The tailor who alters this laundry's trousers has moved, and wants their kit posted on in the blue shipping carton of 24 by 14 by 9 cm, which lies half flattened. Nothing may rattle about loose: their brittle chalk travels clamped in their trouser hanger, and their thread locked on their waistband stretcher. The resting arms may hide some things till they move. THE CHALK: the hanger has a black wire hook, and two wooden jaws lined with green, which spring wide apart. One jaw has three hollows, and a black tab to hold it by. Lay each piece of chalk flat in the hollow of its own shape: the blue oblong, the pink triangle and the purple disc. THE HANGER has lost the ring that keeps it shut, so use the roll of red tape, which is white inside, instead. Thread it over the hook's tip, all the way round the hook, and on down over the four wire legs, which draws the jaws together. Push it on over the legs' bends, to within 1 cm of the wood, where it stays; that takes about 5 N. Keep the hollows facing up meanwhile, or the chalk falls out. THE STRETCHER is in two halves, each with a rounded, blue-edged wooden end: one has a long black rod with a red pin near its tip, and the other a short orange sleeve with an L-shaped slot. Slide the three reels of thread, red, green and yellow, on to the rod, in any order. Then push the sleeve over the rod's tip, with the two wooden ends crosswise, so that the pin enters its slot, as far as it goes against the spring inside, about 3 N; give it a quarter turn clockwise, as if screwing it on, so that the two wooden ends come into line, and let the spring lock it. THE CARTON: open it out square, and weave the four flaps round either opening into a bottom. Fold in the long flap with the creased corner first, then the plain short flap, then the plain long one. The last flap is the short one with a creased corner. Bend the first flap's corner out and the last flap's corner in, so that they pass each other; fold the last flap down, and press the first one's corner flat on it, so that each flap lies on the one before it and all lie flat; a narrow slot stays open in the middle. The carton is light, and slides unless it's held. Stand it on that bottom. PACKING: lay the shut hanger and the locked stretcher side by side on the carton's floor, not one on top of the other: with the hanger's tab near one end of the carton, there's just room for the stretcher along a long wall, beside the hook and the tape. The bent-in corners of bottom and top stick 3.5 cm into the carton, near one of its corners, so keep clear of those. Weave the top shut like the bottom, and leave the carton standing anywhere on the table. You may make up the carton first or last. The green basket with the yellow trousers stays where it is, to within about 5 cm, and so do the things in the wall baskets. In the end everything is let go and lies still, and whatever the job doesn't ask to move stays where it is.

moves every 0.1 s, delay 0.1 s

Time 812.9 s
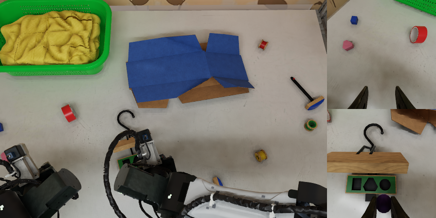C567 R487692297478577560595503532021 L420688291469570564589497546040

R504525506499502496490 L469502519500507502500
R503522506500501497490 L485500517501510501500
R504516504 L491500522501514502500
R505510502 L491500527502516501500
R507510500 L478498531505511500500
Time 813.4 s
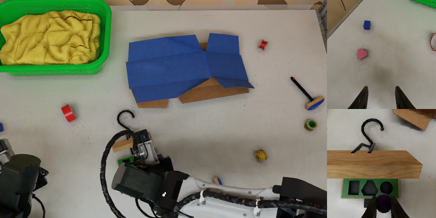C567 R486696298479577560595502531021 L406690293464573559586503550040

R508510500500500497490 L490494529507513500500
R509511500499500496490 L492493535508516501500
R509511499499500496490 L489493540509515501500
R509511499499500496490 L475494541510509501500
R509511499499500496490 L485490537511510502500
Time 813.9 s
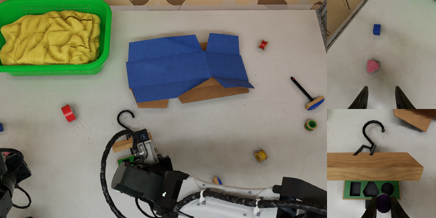C567 R486696298478577560595503531021 L394695298465577553586503551040

R509511499499500496490 L484486541514511503500
R509511499499500496490 L482484544514510504500
R508511499499500496490 L475483545515507505500
R506509499 L478481543514507506500
R504505499 L481474544517507507500
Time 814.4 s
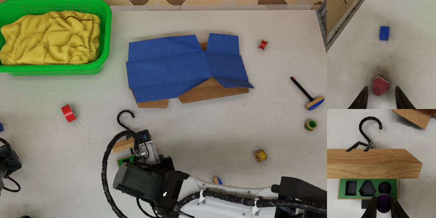C567 R487698298480578560595501531021 L387702303469581550587502550040

R502503500 L482469544518506508500
R502502500 L485473540516506507500
R502502499 L487476535514505506500
R502502499 L489476533514505506500
R502502499 L490476531514505506500
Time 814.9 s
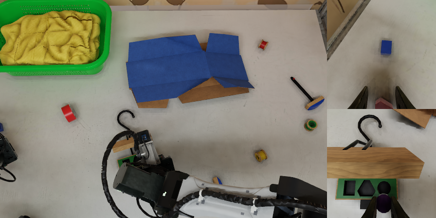C567 R488698298480578560595500531021 L382703310469579553588502548040

R502502499 L490476530514504506500
R502502499 L490477529513504506500
R502502500 L490476529513504506500
R502502500 L492475527513504506500
R501501500 L493474525512504506500
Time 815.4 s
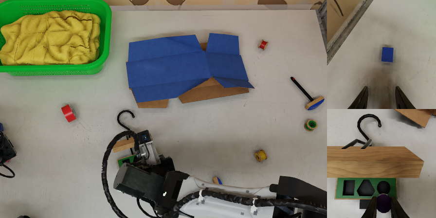C567 R488699298481578560595500531021 L380704312469578554588502548040

L494474523512504505500
L495475522512504505500
L496476521511504505500
L496476520511504505500
L496477520511504505500
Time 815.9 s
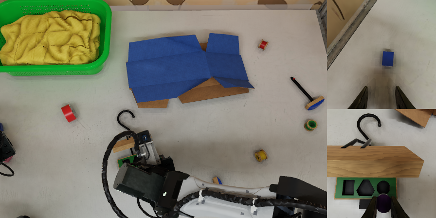C567 R488699298481578559595500531021 L380704313468577555588501548040

L497477520511504505500
L496477520511504505500
L497477519511504505500
L497477519510504505500
L497477519510504505500
L497477519510504505500
L497477519510504505500
L497477519510504505500
L497478518510504504500
L497482514508503503500
L499487509506502502500
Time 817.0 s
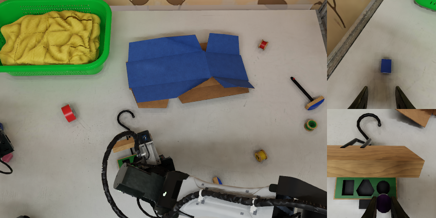C567 R488699298481578559595500531021 L379701316468574559588501547040

L500492506504502502500
L500493505504501501500
L500493504503501501500
L500494504503501501500
L500494503503501501500
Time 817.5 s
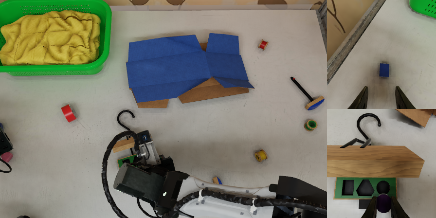C567 R488699298481578559595500531021 L379699318468572561589501545040

L500494503503501501500
L500494503503501501500
R499503503 L498501510503502501500
R497506506501501501490 L496506515503503501500
R497506506 L496508514502503501500
R495504506 L496508514502503501500
R494501505502500503490 L495503515503503501500
R494501505502500503490 L495503515503503501500
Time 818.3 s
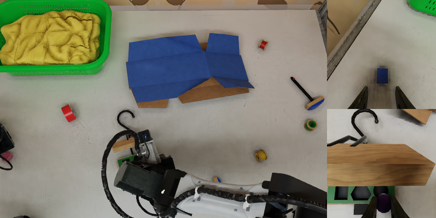C567 R489701299483579559595498530021 L378703321470572563590501543040

R495501504 L496503511502502501500
R495501504502500503490 L496503509
R495500504502500503490 L496504508
R496501504503500503490 L496505508
R497501504503500502490 L497504507
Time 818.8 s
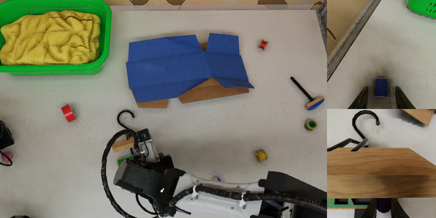C567 R488702300482578560595499530021 L377705324470571564591501541040

R497501505504500503490 L498502505
R497501506505500503490 L498500504
R497501505505500503490 L499501503
R498501504503501502490 L500502502
R498501503 L500502501
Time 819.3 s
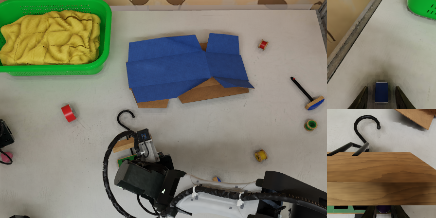C567 R487703302480575563595499530021 L376705325470570565591501541040

R499501502 L500502501
L500502501
L500502501
L500502501
L500502501
hold
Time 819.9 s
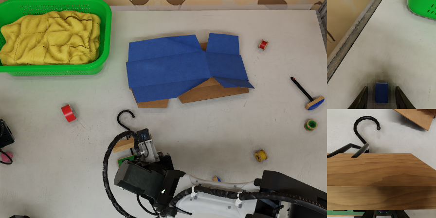C567 R487703302481575563595499530021 L376705325470570564591501541040

hold
hold
hold
hold
hold
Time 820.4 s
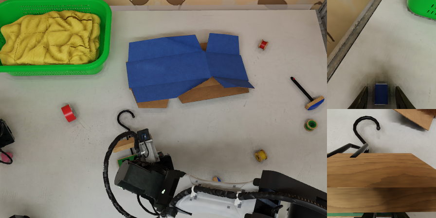C567 R487703302480575564595500530021 L376705326470570565591501541040

R499499500501500500514 L500501500500500500460
R500499500500500500509 L500501500500500500460
R499499500500500500507 L500500500500500500482
L500500499500500500484
L500500499500500500484
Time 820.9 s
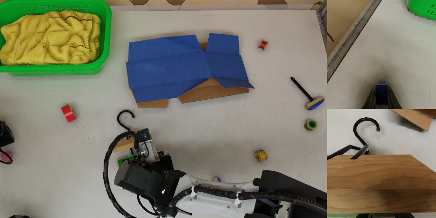C567 R487703302480574564595500530030 L376705326470570565591501541017

L500500499500500500484
hold
R502486491 L507484493
R505473482 L513467487
R515470485500500500506 L523465478500501499490
R522468490500499501506 L531476471
R530475498 L537496464494500495490
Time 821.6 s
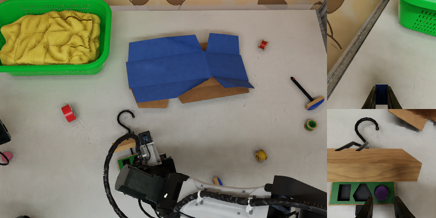C567 R489698299480574564595500530033 L379693325469565570592501539017

R528489498499499497500 L530514464490498494490
R532496503498499496509 L529517463490497494490
R534499506498498496509 L530514463490496495490
R541499509498497496505 L536510460492497495490
R528497505498496498500 L526510466493496496490
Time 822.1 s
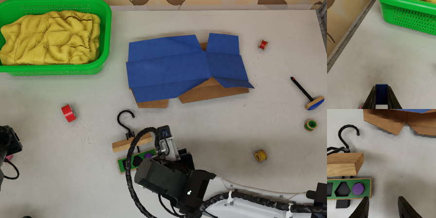C567 R502694302484574565596497527043 L393688317475566571594499534017

R524496505498495500509 L524515465491494496490
R524497506497494500509 L526518464489494496490
R532498508497494500505 L532516461490495496490
R522496506498494501500 L520513466492493497490
R519496505499493501510 L517515467491491498490
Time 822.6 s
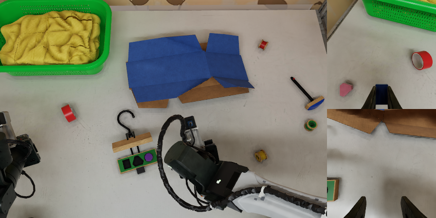C567 R517695307489576564597493525051 L409685309482567572596495529017

R521497506498493501510 L518514468491490499490
R528498509498493501505 L526511467492492500490
R520496507499493502500 L513503474496490501490
R517496506499492502509 L509499478498488501490
R519497507499491501509 L510499480499486502490
